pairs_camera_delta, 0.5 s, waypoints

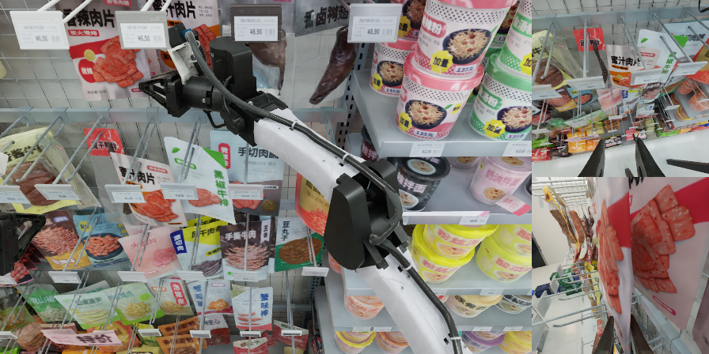R -223 -174 657, -95 -20 22, 30 -56 77, 11. L -327 60 478, 15 -18 97, 99 11 -13, 25. Camera 1908, 0 -73 -68

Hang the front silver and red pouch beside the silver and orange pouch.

R: position x=-4 y=+6 z=-1 rotation rx=-0.8 ry=-0.7 rz=-0.8 grip=-1 | L: position x=+0 y=+0 z=+0 rotation rx=+0.0 ry=+0.0 rz=+0.1 grip=+1
